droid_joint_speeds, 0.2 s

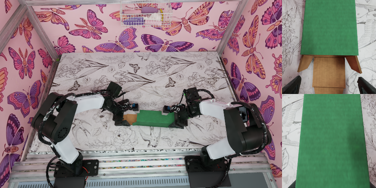R joints 12 84 33 -25 -34 -68, 222 -161 30, 8 59 -81, 99 -11 2, 67. L joints -31 100 52 -25 31 61, 246 58 37, -5 -58 -82, -99 11 -2, 91. Camera -156 9 877, 54 -2 -84, -4 -100 0

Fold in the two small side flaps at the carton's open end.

[0.00, 0.00, 0.00, 0.00, 0.00, 0.00, 0.31, 0.00, 0.00, -0.01, 0.00, 0.00, 0.00, 0.00]
